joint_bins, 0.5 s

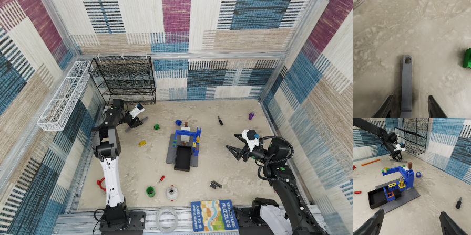R joints -10 49 27 1 -57 -18, 276 -211 226, 65 73 -21, 74 -67 -1, 73. L joints 8 141 115 -41 33 53, 563 289 29, 38 -49 -78, -79 -62 0, 44. Camera -112 48 915, 62 0 -79, -3 -100 -2

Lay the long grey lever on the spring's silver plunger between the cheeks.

128 128 128 128 128 128 205 128 128 128 129 128 128 123
